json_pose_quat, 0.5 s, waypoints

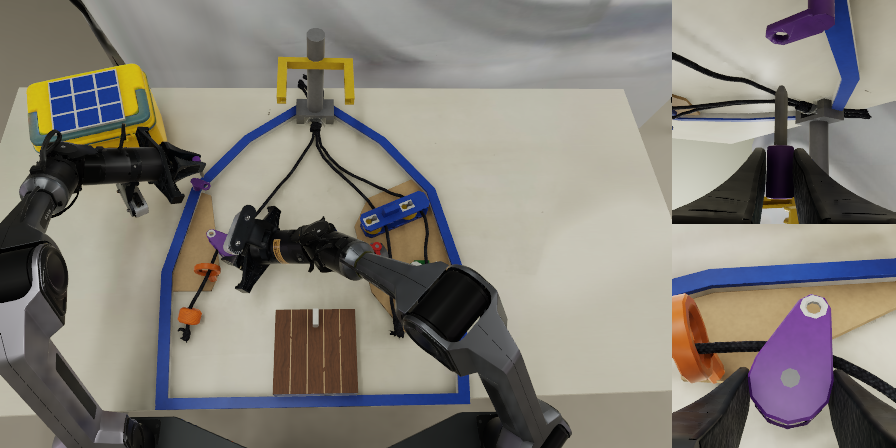R 334 160 52, 22 74 -63, 95 -30 -2, 42. L 473 231 126, 40 -72 -57, 86 50 -2, 13. Camera 9 14 857, 42 -5 -90, -2 -100 5
{"right": {"position": [0.334, 0.160, 0.052], "rotation": [0.259, -0.732, -0.530, -0.341], "gripper": 0.042}, "left": {"position": [0.473, 0.231, 0.126], "rotation": [0.399, 0.436, 0.770, -0.241], "gripper": 0.013}}

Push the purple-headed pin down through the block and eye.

{"right": {"position": [0.358, 0.152, 0.050], "rotation": [0.227, -0.733, -0.497, -0.406], "gripper": 0.000}, "left": {"gripper": 0.000}}
